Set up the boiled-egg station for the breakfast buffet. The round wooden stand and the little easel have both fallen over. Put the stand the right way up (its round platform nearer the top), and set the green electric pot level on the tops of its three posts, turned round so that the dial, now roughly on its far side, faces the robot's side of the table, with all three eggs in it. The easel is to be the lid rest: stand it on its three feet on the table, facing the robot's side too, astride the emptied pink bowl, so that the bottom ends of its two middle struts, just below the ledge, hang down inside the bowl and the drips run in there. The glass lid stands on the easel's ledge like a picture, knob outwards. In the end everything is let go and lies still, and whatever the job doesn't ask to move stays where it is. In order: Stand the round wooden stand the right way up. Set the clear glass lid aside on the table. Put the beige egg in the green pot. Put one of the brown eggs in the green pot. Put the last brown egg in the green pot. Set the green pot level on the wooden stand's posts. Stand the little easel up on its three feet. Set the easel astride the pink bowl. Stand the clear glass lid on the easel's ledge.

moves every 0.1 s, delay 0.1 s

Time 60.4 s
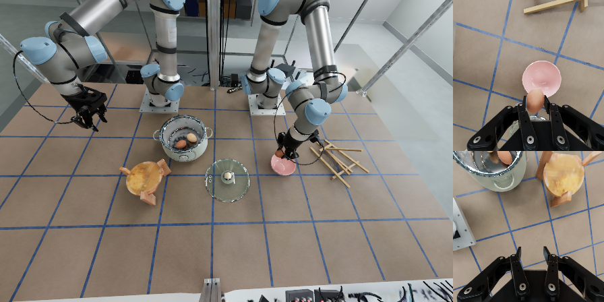C560 R365646362497599490477490403056 L571666347499600504530504405043

L392490531499517500490
L391491532499517500490
L390492532499517500490
L389492532499517500490
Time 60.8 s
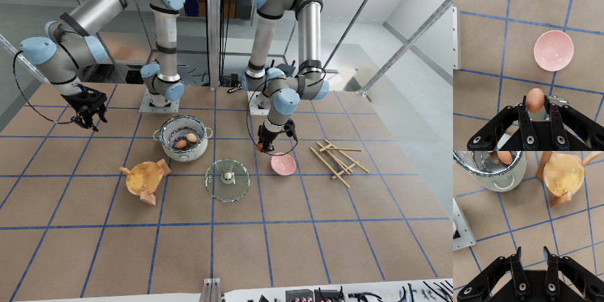C560 R365646362497599490477490403056 L548664353499600503519503402043

L389491531499517500490
L389492532499517500490
L389492532499518500490
L389492532499518500490
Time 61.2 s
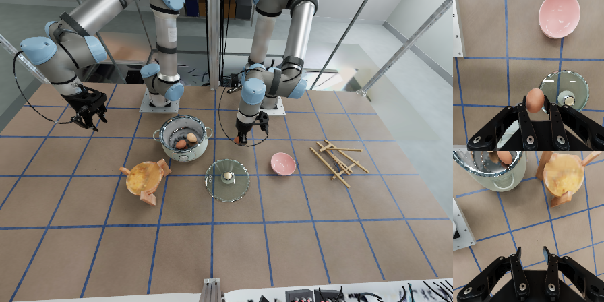C560 R365646362497599490477490403056 L518661361500600502502502400043

L389493532499518500490
L389493532499517500490
L388493532499517500490
L388493532499517500490
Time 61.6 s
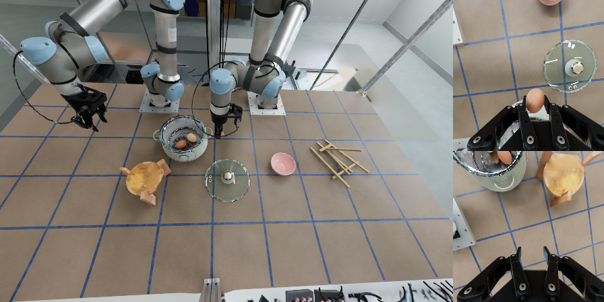C560 R365646362497599490477490403056 L495660367500600502489502401043

L389492532499517500490
L390493532499517500490
L399493529499516500490
L408494527499514500490
